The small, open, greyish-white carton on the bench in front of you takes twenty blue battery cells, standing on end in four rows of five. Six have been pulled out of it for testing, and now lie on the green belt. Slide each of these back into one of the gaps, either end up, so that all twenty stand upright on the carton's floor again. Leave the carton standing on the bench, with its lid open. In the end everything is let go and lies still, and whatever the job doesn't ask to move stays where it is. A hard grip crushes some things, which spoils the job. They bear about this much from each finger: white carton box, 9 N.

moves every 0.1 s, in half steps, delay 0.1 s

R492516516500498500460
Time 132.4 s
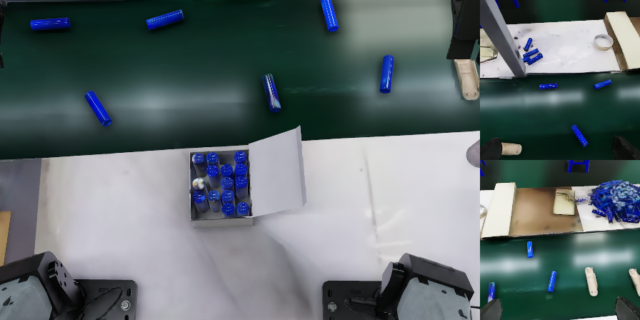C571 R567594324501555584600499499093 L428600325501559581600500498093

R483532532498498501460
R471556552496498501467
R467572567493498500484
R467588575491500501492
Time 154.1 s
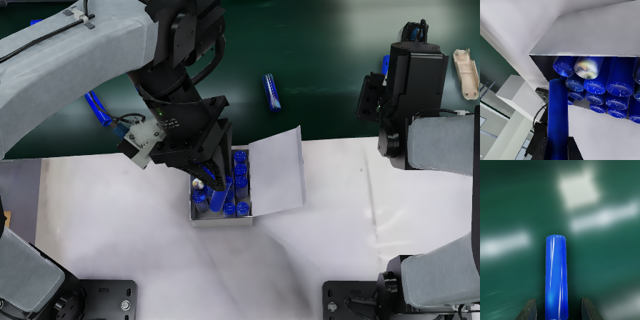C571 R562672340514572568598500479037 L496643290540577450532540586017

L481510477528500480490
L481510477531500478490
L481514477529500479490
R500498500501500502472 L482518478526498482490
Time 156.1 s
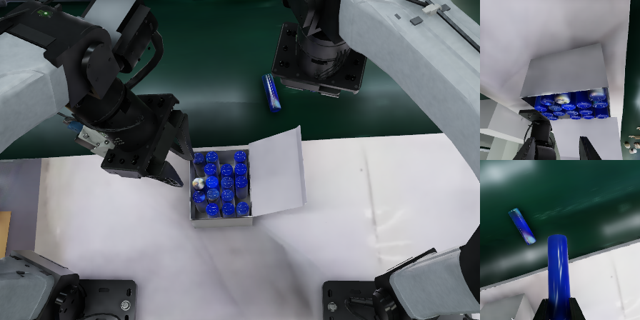C571 R525638323505599514597499474017 L482643297543588480530507595038

R391462432460530516490 L398508623517494562500
R394472433457530516490 L394512621515494563500
R398480432457530516490 L393512619515494563500
R413492439459528514490 L391514619513492564500
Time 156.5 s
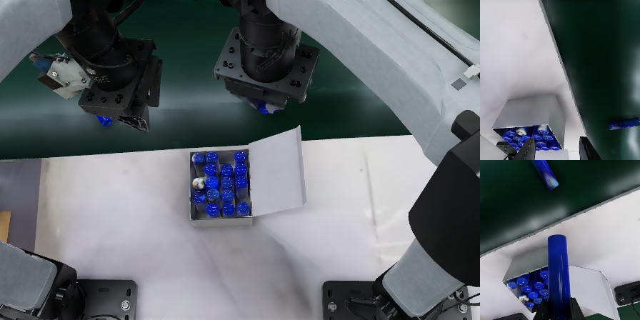C571 R509634312501599490594496465017 L469643317518597487523509597038

R425498443462526512490 L391516619513492567500
R446504458471522511490 L389518617511490568500
R460508467477516509490 L388518616511490568500
R472516471482508503490 L385520615511488568500
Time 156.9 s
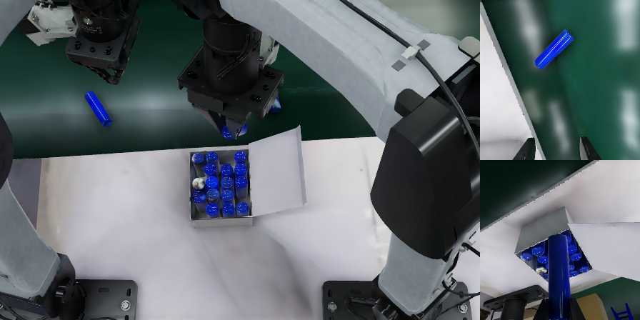C571 R498635304494596472590493457017 L456646336490599493516509598038

R476528470484502499490 L385520615511486568500
R485524476488500496490 L387522614511486568500
R493516483492502496490 L389526613511486568500
R496506491 L395528604512486570500
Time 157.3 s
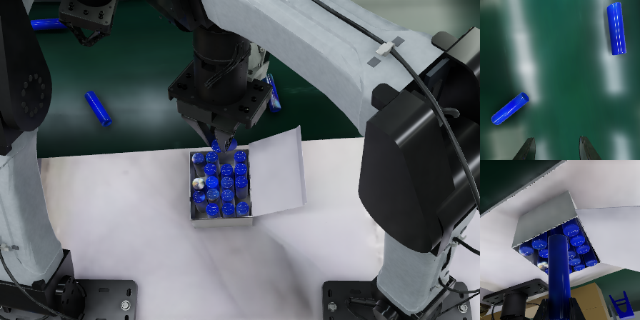C571 R496638301493594466590491457017 L442652355463593495508508599038

R499504491 L400530595512486570500
R499504491 L414530576512488565500
R500504493 L426528565513488560500
R498502494 L442522543512490548500
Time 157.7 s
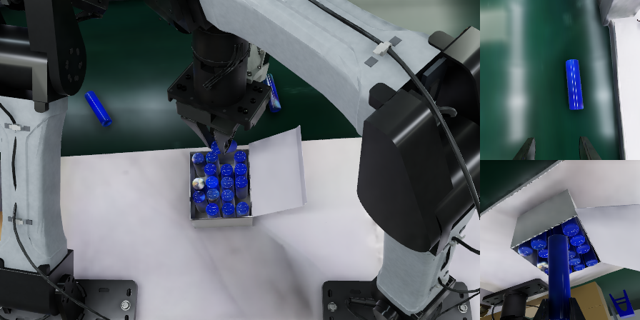C571 R495638300493594465590490457017 L430659369439579496500506600038

L458518530512492541500
L469506515509494530500
L475498510508496521500
L481496508506498515500
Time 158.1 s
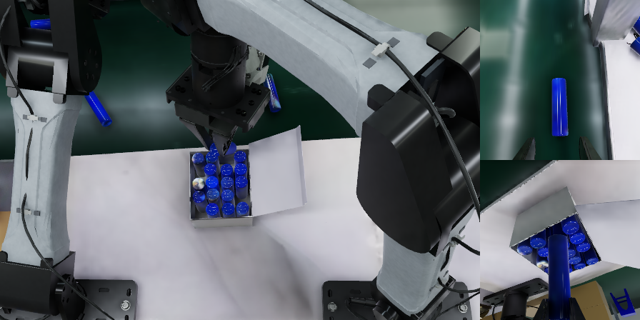C571 R495639300493593465589490456017 L426663373428569495496502600038

L485496506504500512500
L486498508502500510500
L486498505502500510500
L489500505501500509500
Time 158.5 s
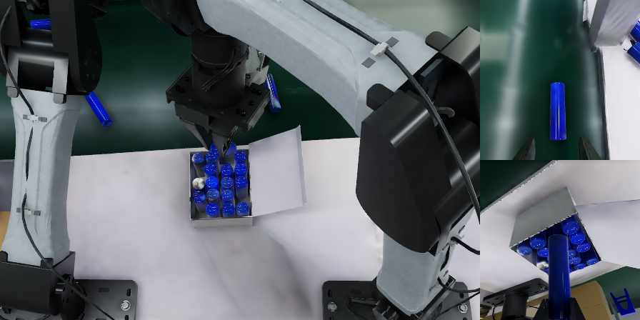C571 R495639300494593465589490456017 L425662373426567496496501600038

L491504501500500507500
L496504501
L497502500
hold
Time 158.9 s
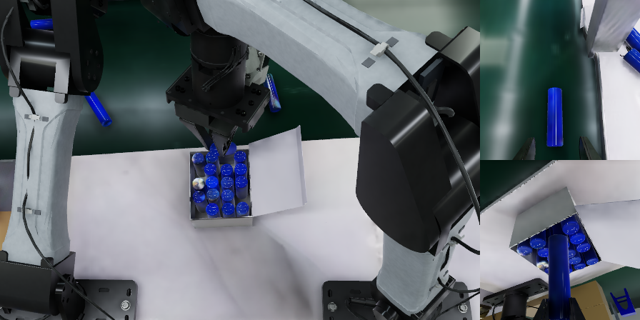C571 R495639300494593465589489456017 L424662374424564497496500600038

hold
hold
R497506500 L498514497
R495512496500496500490 L498526497
R494514495 L494536492
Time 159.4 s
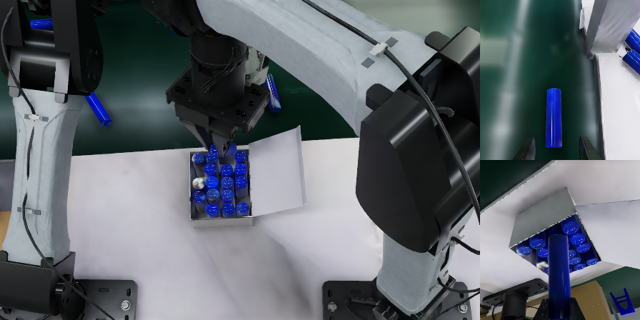C571 R495639300494593465589489456017 L424663374423564498496499600038

R494514495 L494538487494500499500
R498510497 L495536486493500500500
R499508498 L496532488493500500500
L500528490494500499500
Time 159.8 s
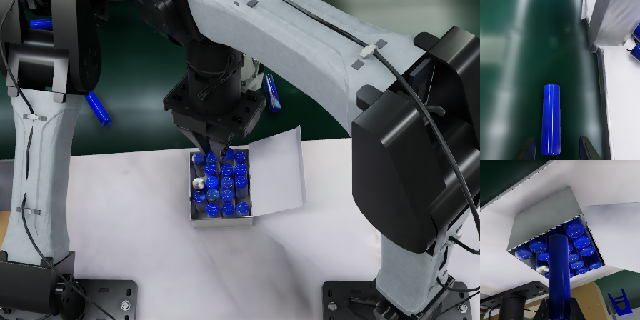C571 R494641299495593464590489458017 L423668374424564498495498600038

L499528488494502499500
L499524488494502499500
L501518487493502500500
L500508490494500499500
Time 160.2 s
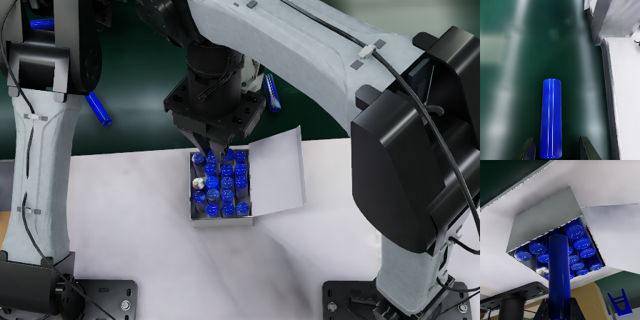C571 R494642299495593464590489458017 L423671374424564498495498600038

L501508492
R497500495 L500508493
R494500492 L500508493
R495500489 L500506493
R496498491 L500504493
R498496494 L503504493
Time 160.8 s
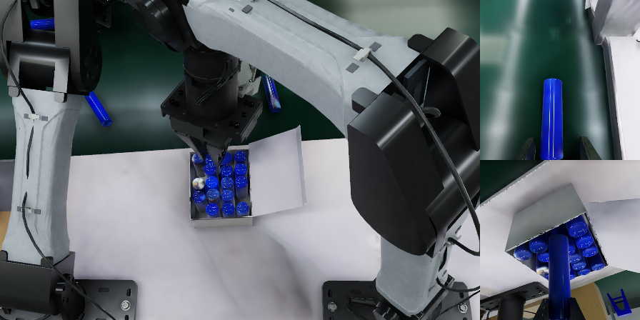C571 R493643298495593464590489458017 L423672374423564497495498600038

R499494498 L503504493
R499494498 L501504494
R499494498 L502504496
R499494498 L502504496
R499494498 L502504496
R500494500 L500504497
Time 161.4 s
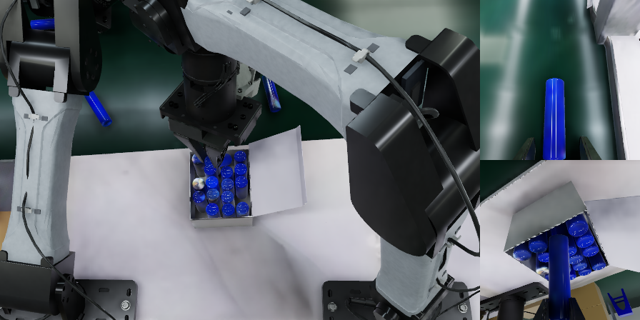C571 R493643297495593464590488458017 L423672373424564496495499600038

R500494500
R500494500
R500494500
R500494500
R500494500
R500496500
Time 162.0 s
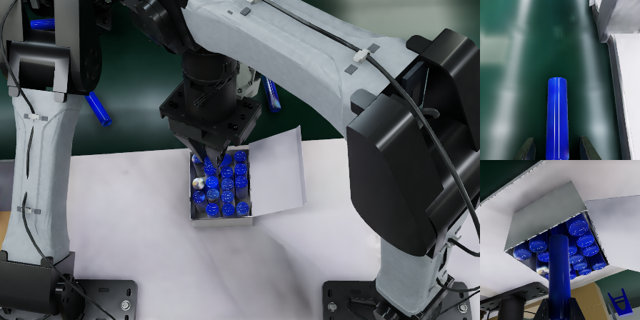C571 R493643297495593464590489457017 L423673373424565496495500600038

hold
hold
hold
hold
R501506502 L501498502500500500472
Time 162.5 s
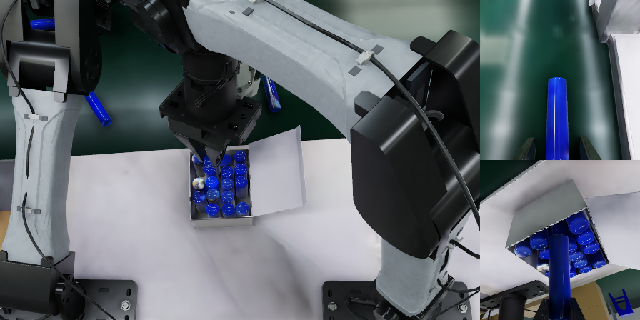C571 R493642297494593464590489457017 L423673373424565496495500600038

R501510502 L501498502500500500472
R505514507492500503490 L501472502506500498487
R508516511485500506490 L501444504509500496494
R509516516476500515490 L515410480504502485494
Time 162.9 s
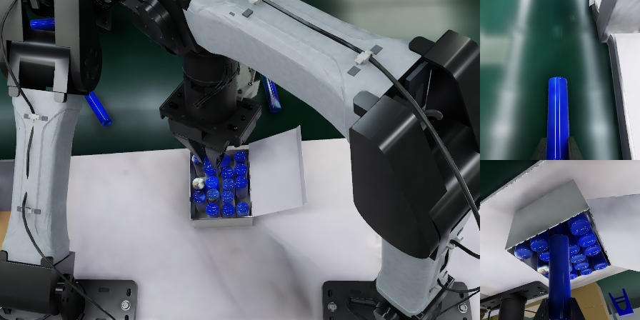C571 R493643297493593464590490457017 L423673373424565496495501600017

R511520522469500519490 L530378459502502474493
R510524517463498521490 L551362437499502464490
R506526515464496525490 L569370427499502454490
R502526516465496527490 L585398413495502447490
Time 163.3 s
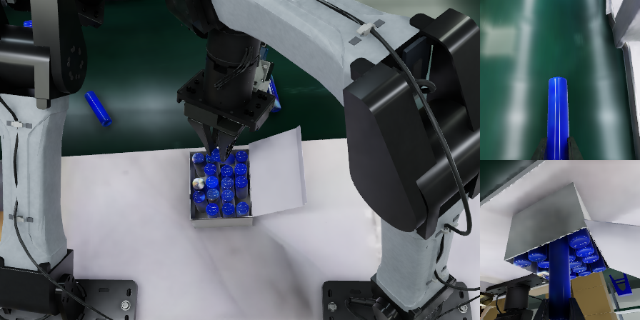C571 R495645300484586452589492455017 L426660364432573491495507600017

R500524514468496527490 L597420405491502445490
R498528514473496524490 L605434399490502444490
R498528514479496522490 L608436397490500441490
R497524510483496517490 L608436389492500440490
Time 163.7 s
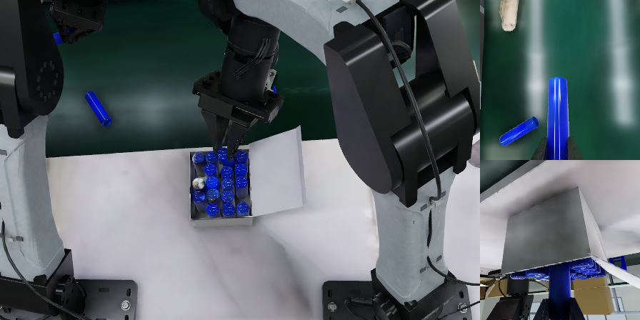C571 R496649301475576440590495456017 L438649349453587484497517599017

R496522505488496514490 L607436385493500439490
R498516504491496509490 L611440383493500439490
R498514504492498506490 L613444383493498439490
R500514503492500503514 L615450382491498438490
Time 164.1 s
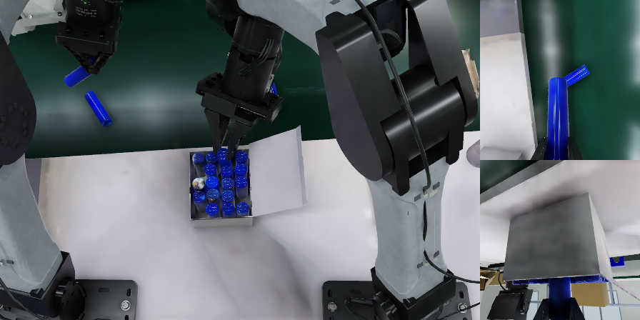C571 R496650302472572436591499458017 L452642331480595478502523597017

R501514504492500503514 L616452379488498438490
R506496515503496500518 L614454378485498440490
R514480527512490499508 L615456375480498441490
R521474547529482496500 L610464378480496441490
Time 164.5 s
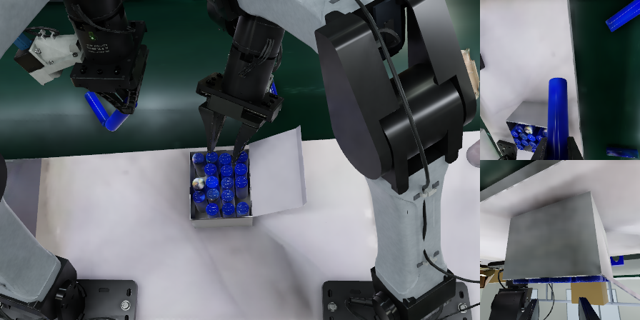C571 R496650302471571436591499459035 L467637313506595470510529595017

R531476561545476495500 L603470383479492439490
R540486567553472492500 L591478404484490443490
R545488574560468492500 L582482418485490447490
R545494578565468491500 L565488439486492456490
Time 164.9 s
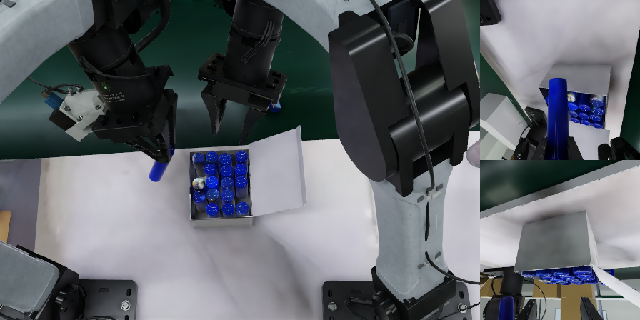C571 R499647309478582447595505468037 L480637297530587462518534592017

R548500579565466491500 L548492454489492464490
R550506575564468489500 L536498465490498475490
R556516566558468486500 L529502465490502485490
R557524560556468482500 L524496471493502490490
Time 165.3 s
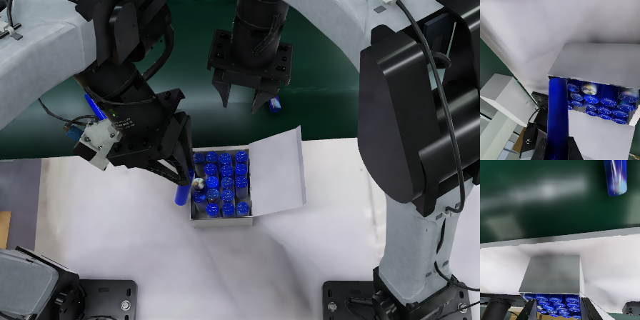C571 R502648321483595474598513485037 L485639291543580458521536591017

R556526558556468482500 L518492480494502492490
R555528557556470482500 L514488485495500493490
R554530555555470481500 L514488488498498494490
R549536546548474481500 L512488489498498494490
